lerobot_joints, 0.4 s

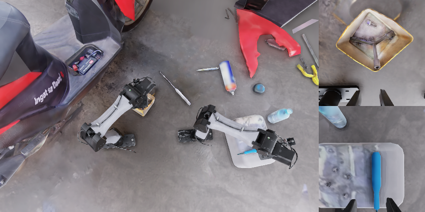R joints -124 80 97 -85 -17 -37, -112 -494 286, 7 -45 -89, -99 -13 -1, 40. L joints -47 75 75 -83 -5 -46, 168 79 191, 13 -1 -99, -1 -100 0, 26. Camera -164 -5 1298, 27 -2 -96, -8 -100 0
{"right_j1.pos": -123.8, "right_j2.pos": 80.4, "right_j3.pos": 96.8, "right_j4.pos": -85.1, "right_j5.pos": -17.1, "right_j6.pos": -37.4, "right_grip.pos": 43, "left_j1.pos": -47.2, "left_j2.pos": 75.1, "left_j3.pos": 74.8, "left_j4.pos": -83.5, "left_j5.pos": -4.8, "left_j6.pos": -45.9, "left_grip.pos": 28}

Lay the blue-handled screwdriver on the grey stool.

{"right_j1.pos": -123.8, "right_j2.pos": 80.4, "right_j3.pos": 96.8, "right_j4.pos": -85.2, "right_j5.pos": -17.1, "right_j6.pos": -37.4, "right_grip.pos": 43, "left_j1.pos": -50.2, "left_j2.pos": 71.1, "left_j3.pos": 75.6, "left_j4.pos": -83.6, "left_j5.pos": -8.7, "left_j6.pos": -42.6, "left_grip.pos": 29}
